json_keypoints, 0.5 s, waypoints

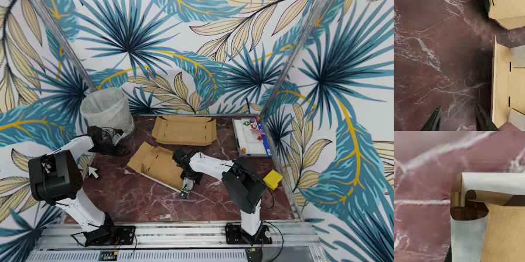R 234 -52 23, 0 -2 -100, 40 91 -2, 8. L 393 333 62, 32 -48 -82, -36 -86 37, 39. Camera -38 -64 798, 62 -1 -78, -1 -100 1
{"right": {"points": [234.2, -50.4, 143.1, 228.0, -65.5, 23.4, 239.5, -39.5, 22.9]}, "left": {"points": [355.1, 391.4, 159.7, 382.4, 308.1, 72.6, 403.9, 358.6, 51.0]}}

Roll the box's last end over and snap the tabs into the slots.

{"right": {"points": [234.4, -50.2, 143.8, 229.8, -61.6, 24.0, 237.9, -43.3, 23.6]}, "left": {"points": [351.1, 375.8, 122.4, 377.2, 289.1, 38.4, 398.9, 337.7, 15.1]}}
